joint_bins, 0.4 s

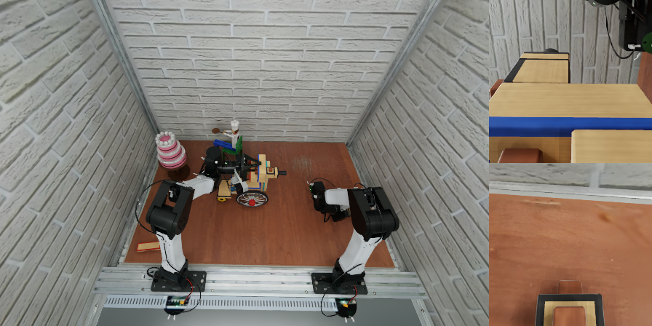R joints 7 107 48 -33 60 92, 286 -420 26, 8 -86 -50, -100 -9 1, 31. L joints -19 109 64 48 72 88, 372 9 235, -1 -100 2, 0 -2 -100, 63. Camera -115 67 889, 62 0 -79, 1 -100 1

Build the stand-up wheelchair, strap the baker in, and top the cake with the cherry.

141 99 150 110 109 78 0 128 128 128 128 128 128 61
